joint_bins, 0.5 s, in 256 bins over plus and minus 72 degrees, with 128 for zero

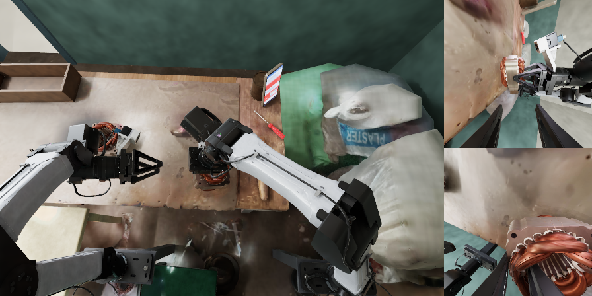R joints 50 125 106 -56 -16 43, 274 90 81, -6 37 -93, 13 -92 -37, 28. L joints 11 89 49 -54 68 3, 258 201 129, 15 -91 -39, 8 -38 92, 53. Camera 105 15 702, 36 2 -93, 5 -100 0

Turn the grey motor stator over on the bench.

136 152 165 92 151 131 0 128 128 128 128 128 128 146
